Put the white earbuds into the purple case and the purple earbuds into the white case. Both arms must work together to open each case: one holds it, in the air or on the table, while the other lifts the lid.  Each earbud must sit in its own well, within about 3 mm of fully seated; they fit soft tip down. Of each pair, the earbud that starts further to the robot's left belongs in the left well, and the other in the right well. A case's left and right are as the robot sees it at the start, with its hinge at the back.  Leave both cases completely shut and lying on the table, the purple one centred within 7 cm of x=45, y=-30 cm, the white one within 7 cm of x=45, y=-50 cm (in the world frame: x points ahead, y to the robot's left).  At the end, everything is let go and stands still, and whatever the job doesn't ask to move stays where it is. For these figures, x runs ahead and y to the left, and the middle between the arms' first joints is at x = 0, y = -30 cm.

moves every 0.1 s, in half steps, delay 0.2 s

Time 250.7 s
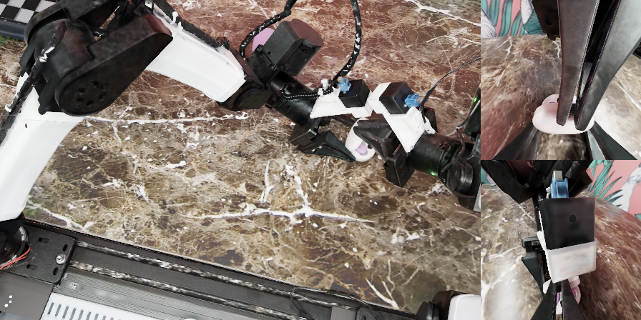C565 R543660339432545557562494578005 L547673338582543463459499409057

R497502513500498500500
R499502511
R498502509
R498502509
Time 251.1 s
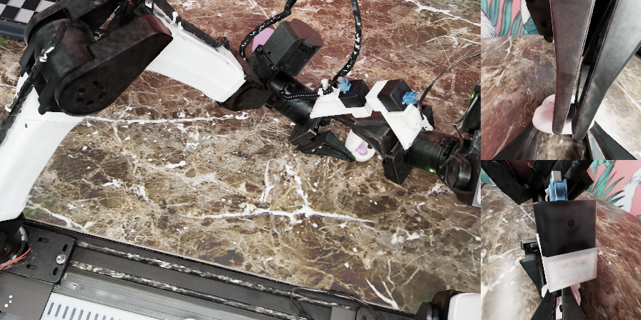C565 R543660339431545556561495579005 L547673338582543463459499409057

R498502509
R498502509
R498502509
R500502508
R501502504
hold
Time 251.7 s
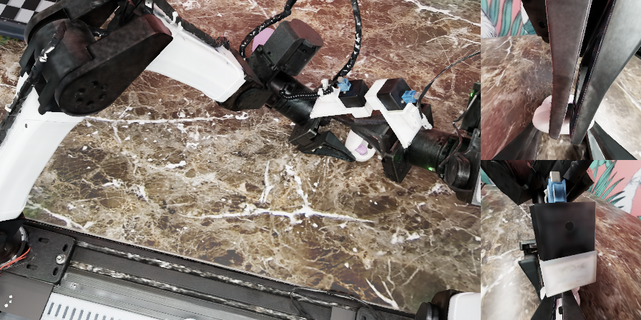C565 R542660340430545556560494579005 L547673338582543463459499409057

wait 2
R502504501
R504506501
R508508498498504501500
R512510497496504501500
R515512494494506500500
R516514492494508500500
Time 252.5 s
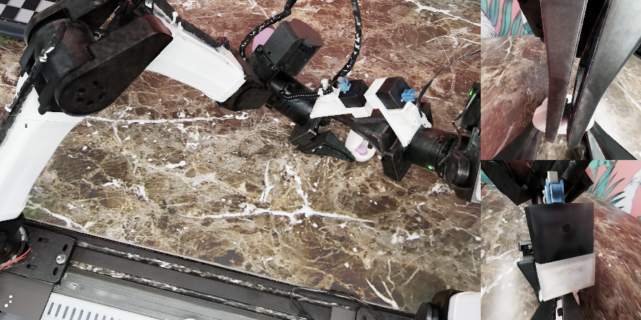C565 R542660341430544556560494580005 L547673338582543463459499409057

R520518489492508500500
R519520487492508500500
R517522485492508502500
R514522484492508502500
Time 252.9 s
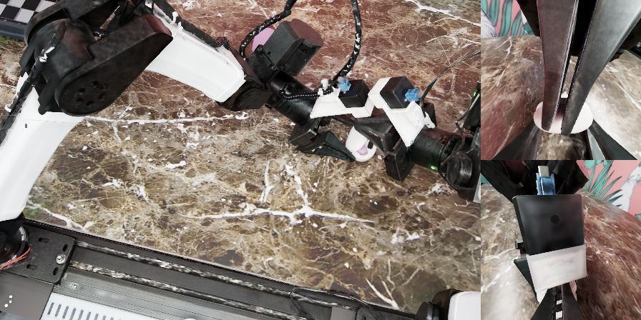C565 R545660341432545558563496578005 L547673338582543463459499409057

R512522484492506502500
R509516487494504502500
R510514489495504503500
R510512489495504503500
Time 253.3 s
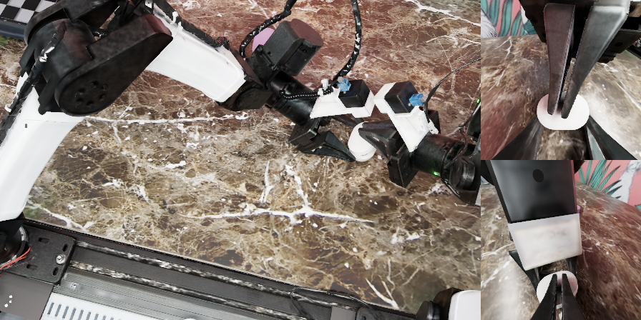C565 R547664340434548558566499576005 L547673338582543463459499409057

R507512488495504503500
R505512488495502503500
R503512489495502505500
R505514488495502505500
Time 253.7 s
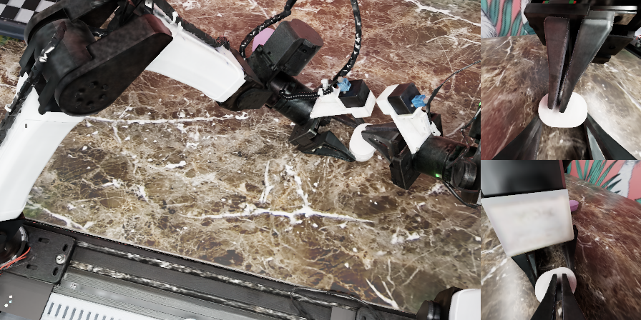C565 R548665339435549558567500574005 L547673338582543463459499409057

R505514488495502503500
R505514488494502502500
R503512489494502502500
R501506489
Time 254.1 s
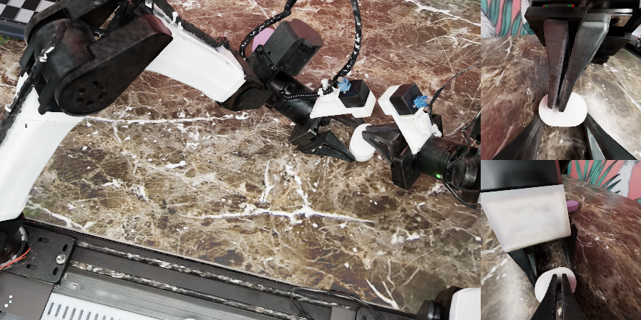C565 R548666339434548558567502574005 L547673338582543463459499409057

R501506489
R501506489
R501506489
R501506489
R501506489
R499506490
R497506490
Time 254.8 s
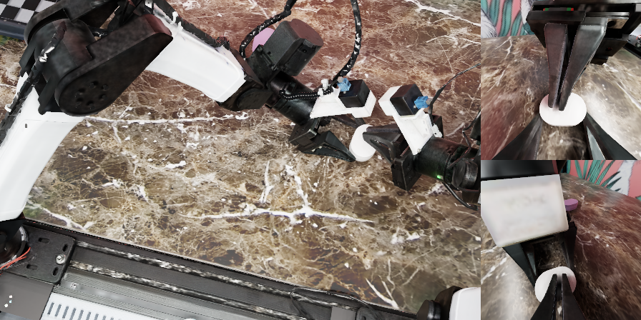C565 R549666339434548558567503574005 L547673338582543463459499409057

R497506490
R497506490
R496506493
R496506493
R496506493
R496506493
R496506493
R496506493
R496506493
R496506493
R508492490495508497500
R520478489495518497500
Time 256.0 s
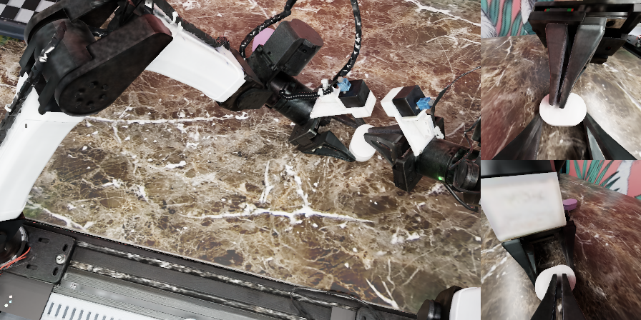C565 R549666339434548558568503574005 L547673338582543463459499409057

R546466488494528493500
R570454498498536492500
R566456506500530494500
R567462505499528496500
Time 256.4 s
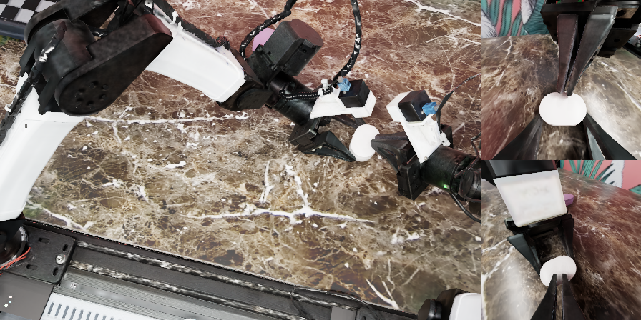C565 R555664335443552564576503565005 L547673338582543463459499409057

R574464508499528496500
R570458515503524495500
R567448520508520492500
R563446521510518491500
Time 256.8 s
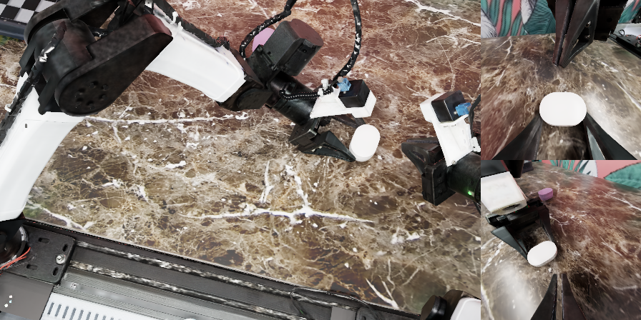C565 R565663333455557569586507551005 L547673338582543463459499409057

R559450520510516491500 L500488500
R549452520512512489500 L500476500
R531456523512506491500 L500454500
R523458523514502490500 L501434502
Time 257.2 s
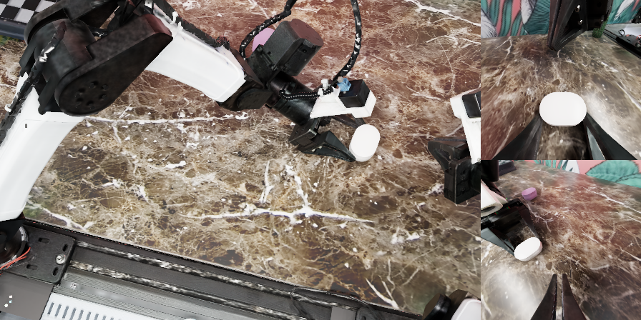C565 R572661332463560571591507542005 L547673338582544463459498409057

R519458526516500490500 L520436530503492495500
R518456528516500490500 L542438557506486490500
R518456528518498489500 L565440582511480485500
R518456528518498491500 L558446574512484482500
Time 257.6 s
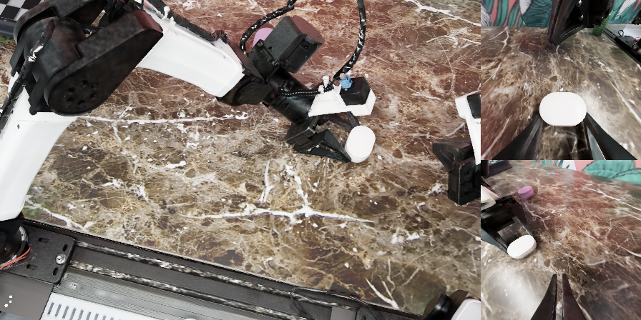C565 R573661331464561571591508540005 L546672339579549464463491407057

R518456528516498492500 L553470577509484485500
R518456528516498492500 L551488578506482490500
R516456531518498491500 L561486592505480488500
R516458531518498491500 L550476574507486486500
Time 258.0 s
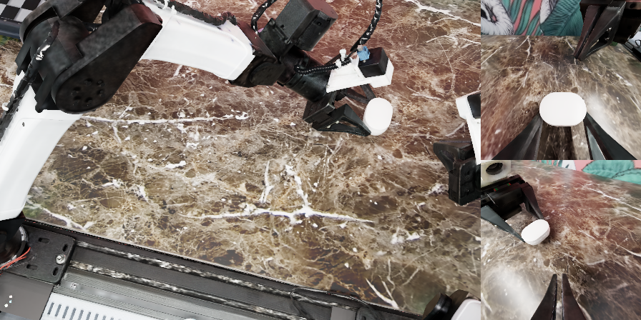C565 R573661331464561571591508540005 L553668349583548472472494404057

R516458529518498491500 L551470576509486485500
R516458529518498491500 L554472581509484485500
R516458529518498491500 L562474587511482485500
R516458529518498491500 L550478574511484487500
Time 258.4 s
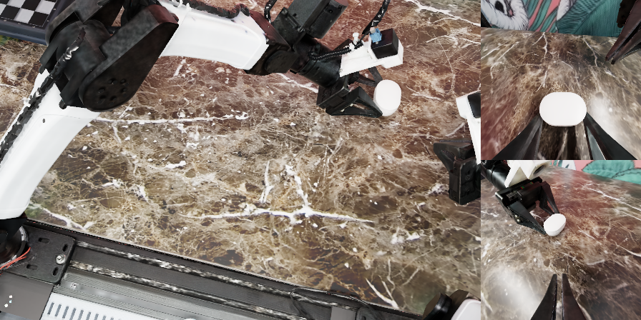C565 R573660331464561571591508540005 L559669359585549480481493402057

R516458529518498491500 L539482564509486487500
R515460527516498492500 L538482558509488487500
R512468522515498494500 L539478556511488485500
R504480514510498497500 L534476551511490485500
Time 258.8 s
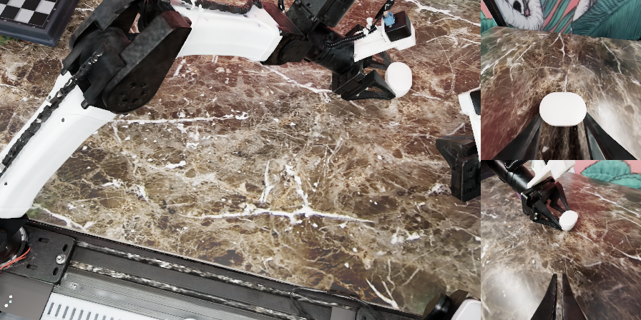C565 R575658333466559573591504540005 L564671367586549487489493401057

R500490506 L524480537511494485500
R497490505 L522482529511498485500
R497492505 L519484524512500484500
R497492505 L519484524512500484500
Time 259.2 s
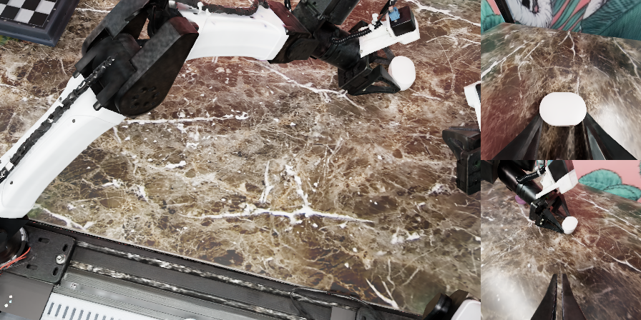C565 R575656334467558574592501540005 L566673371586550491493493400057

R497492505 L518490522511500485500
R497492503 L518496520511500485500
R497492503 L516496521511500485500
R497492503 L513498519511500487500
